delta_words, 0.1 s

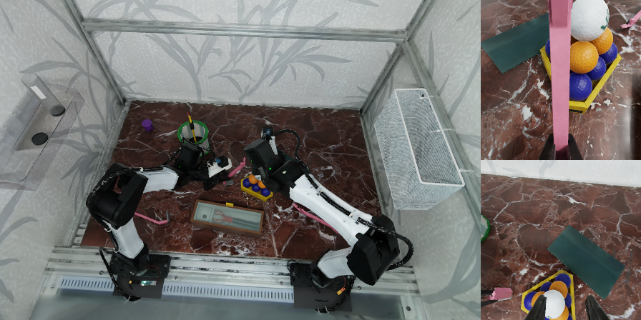R 89 753 465, 3 66 75, 100 -6 1, 31. L -48 906 466, 83 53 16, 19 0 -98, 10. Camera 972, 0 86 51, 100 0 0

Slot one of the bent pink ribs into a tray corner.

R tipaway 0 open 1 L right 9 up 1 near 14 cw 8 tipright 2 close 10
